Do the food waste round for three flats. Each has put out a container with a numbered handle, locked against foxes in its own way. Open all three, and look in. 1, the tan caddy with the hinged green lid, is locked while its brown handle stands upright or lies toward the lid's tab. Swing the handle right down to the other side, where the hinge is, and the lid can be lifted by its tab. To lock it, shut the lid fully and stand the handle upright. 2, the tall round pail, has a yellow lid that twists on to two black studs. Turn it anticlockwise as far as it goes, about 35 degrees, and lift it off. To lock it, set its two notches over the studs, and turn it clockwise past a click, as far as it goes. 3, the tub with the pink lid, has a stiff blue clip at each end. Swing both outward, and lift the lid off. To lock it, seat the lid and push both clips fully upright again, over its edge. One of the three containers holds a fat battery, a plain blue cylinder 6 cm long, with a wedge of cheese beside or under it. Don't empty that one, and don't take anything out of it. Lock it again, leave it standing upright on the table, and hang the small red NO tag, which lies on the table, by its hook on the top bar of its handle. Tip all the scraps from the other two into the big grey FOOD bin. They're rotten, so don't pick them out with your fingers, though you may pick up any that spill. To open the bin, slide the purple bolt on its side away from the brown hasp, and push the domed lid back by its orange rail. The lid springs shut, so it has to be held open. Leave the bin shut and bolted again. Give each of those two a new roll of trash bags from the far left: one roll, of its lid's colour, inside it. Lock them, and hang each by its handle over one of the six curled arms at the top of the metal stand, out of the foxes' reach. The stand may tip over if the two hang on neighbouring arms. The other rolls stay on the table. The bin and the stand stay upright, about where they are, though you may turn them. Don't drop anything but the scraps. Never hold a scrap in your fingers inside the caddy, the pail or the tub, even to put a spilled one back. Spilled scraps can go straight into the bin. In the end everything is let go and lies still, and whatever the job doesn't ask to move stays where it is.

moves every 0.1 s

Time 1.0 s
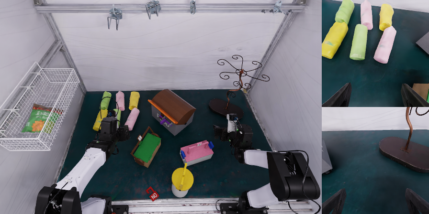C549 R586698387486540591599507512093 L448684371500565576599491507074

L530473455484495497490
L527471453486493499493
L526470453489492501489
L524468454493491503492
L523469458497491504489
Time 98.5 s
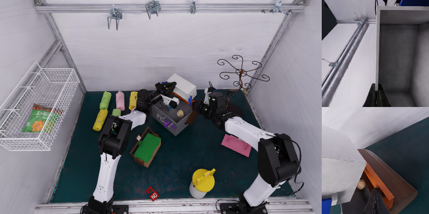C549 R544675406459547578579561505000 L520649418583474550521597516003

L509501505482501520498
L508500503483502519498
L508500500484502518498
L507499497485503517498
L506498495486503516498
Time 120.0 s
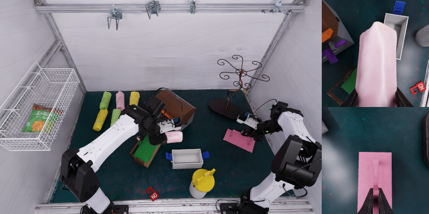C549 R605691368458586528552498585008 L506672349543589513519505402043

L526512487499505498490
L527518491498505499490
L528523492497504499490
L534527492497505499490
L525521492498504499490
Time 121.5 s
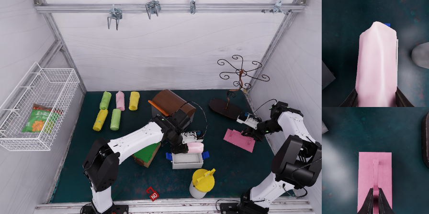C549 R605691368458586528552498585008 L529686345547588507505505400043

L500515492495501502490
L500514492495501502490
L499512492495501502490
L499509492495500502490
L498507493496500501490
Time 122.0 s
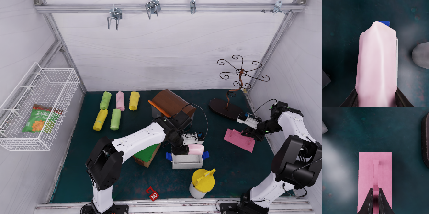C549 R605691368458586528552498585008 L530690345545589505504503400043

L498505493496500501490
L498504494496500501490
L497504494496500501490
L497504494496500501490
L498503494497500501490
L498503494
L498503496
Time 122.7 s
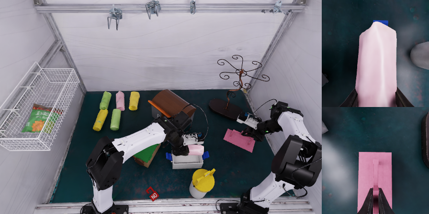C549 R605691368458586528552497585008 L530690344545589503505501400043

L498503497
L498503498
L498502498
L498502499
hold
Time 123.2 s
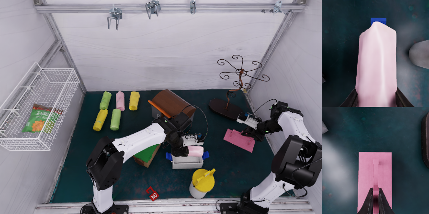C549 R605691368458586528552497585008 L530691343544590502504500400043

hold
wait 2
L504506503501500498490
L508514506502500497490
L510518506503501496490
L513517507503501495490
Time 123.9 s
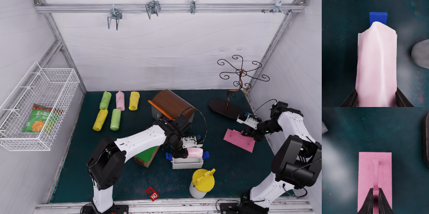C549 R605691368458586528552497585008 L530696343544590502504500400043

L516513506503501492490
L518509506503501489490
L517508506503501488490
L515508507503501488490
L513507508503500489490
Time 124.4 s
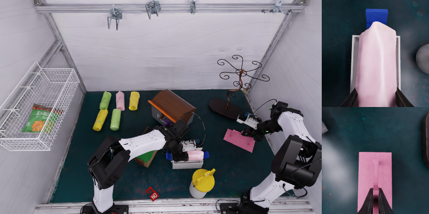C549 R605691368458586528552497585008 L532702342551586501503500400043

L511508508503500489490
L505510505502500492490
L499513504500499495490
L500507506501499496490
L502502507501499497490
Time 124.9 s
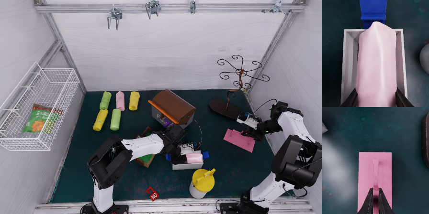C549 R605691368458586528552497585008 L532708341554584501503499400043

L504499506501499497490
L504498506501499497490
L503498506501499497514
L503499506501499497514
L502499505501500498511
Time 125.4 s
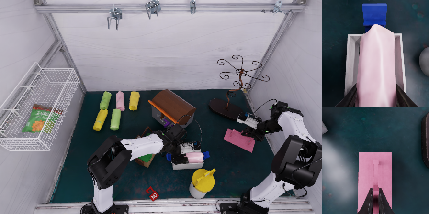C549 R605691368458586528552497585008 L533706342558581501503500400050

L499504503501499501506
L496506502
L495507502500499503500
L495507501500499503500
L490497498498499505500
L485487494497500507500
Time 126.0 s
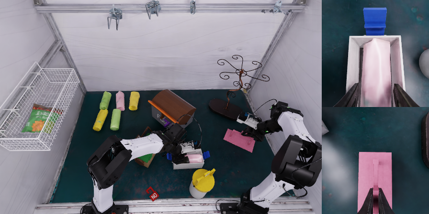C549 R605691368458586528552497585008 L534706342559581501502500400052

L481477493497500507500
L478469493497500505500
R487493496498498501493 L479462496500500502500
R475486492497497502493 L484455500503500498500
R464479488497496503493 L489451504505500495500
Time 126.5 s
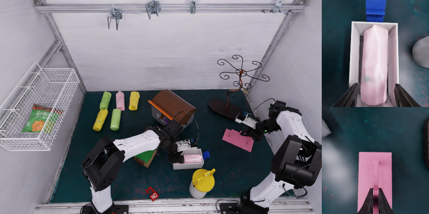C549 R602690368457586526550499587008 L526701342553585499505496400055

R469479487497497503493 L493458505505501494500
R467478488499497502493 L489465507504497495500
R464479490500496501493 L485471509503493496500
R459481492500494501493 L481473510503490497500
R455482490500493500493 L475473511503488497500
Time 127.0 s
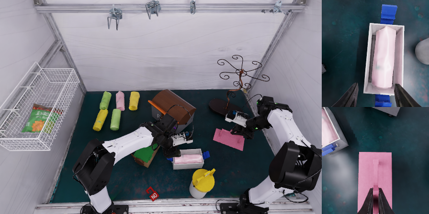C549 R586684366453586521540500591008 L521694346554584506513499401055

R457484488499494500493 L471475511502486498500
R459485488500494499493 L469475511502486498500
R460487486500494499493 L469475511502486498500
R461488486500494498493 L468475509502486498500
R462489486500494498493 L468476509502486498500
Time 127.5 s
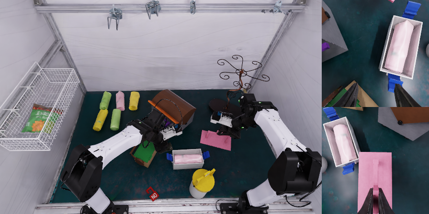C549 R567679361450586514527500596008 L509689353553583518531500405055

R463491485501494498493 L470477507502487498500
R464491485502494498493 L473478506502488498500
R464491485503494498493 L476479505502489498500
R464492485503494498493 L480480503502492497500
R464494485503494498493 L484481502502494497500
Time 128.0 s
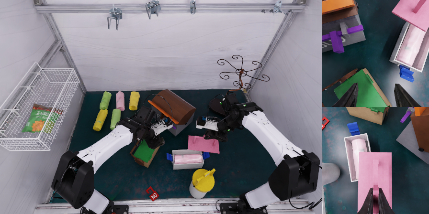C549 R550677354450586506513501599008 L500685357550582526545501411055

R465495485503494498493 L486482500503495497500
R464495486504494499493 L492484498503497498500
R467495488505495500493 L495486496502499498500
R471495490505496501493 L498486496502500498500
R482496496505499501493 L498487496
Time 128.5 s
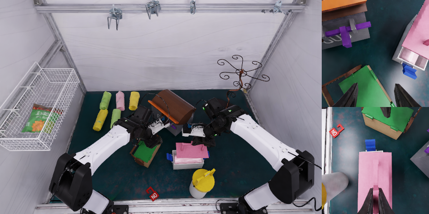C549 R536677347449586500501500600008 L497684358550582528548501412055

R487501500505499501493 L499486496502500498500
R489505502505499501493 L499486496502500498500
R489508501505498500493 L499487497502500498500
R494512499503499499493 L500490499
R499512499 L501495500
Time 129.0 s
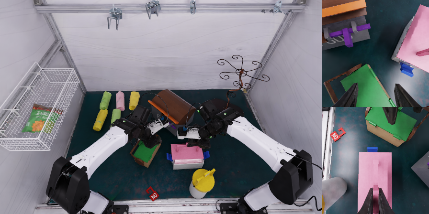C549 R530678345448585500496497600008 L496681357550581529548502412055

R503513500 L501497501
R504512500501502498493 L502497501
R504510499 L502497501
R504509499501501498493 L502497501
R504508499 L502498501
